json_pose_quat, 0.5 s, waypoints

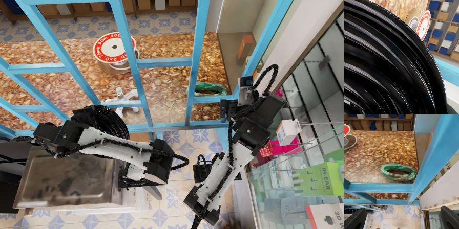R 191 -210 338, 84 1 -54, 2 -100 1, 94. L 179 300 301, 82 -5 -57, 57 17 80, 75. Camera -163 27 933, 46 -1 -89, -6 -100 -2
{"right": {"position": [0.191, -0.210, 0.338], "rotation": [0.001, -0.877, -0.012, -0.480], "gripper": 0.094}, "left": {"position": [0.179, 0.300, 0.301], "rotation": [0.368, 0.578, 0.672, 0.281], "gripper": 0.075}}

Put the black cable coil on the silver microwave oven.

{"left": {"position": [0.153, 0.400, 0.147], "rotation": [0.303, 0.573, 0.706, 0.286], "gripper": 0.036}}
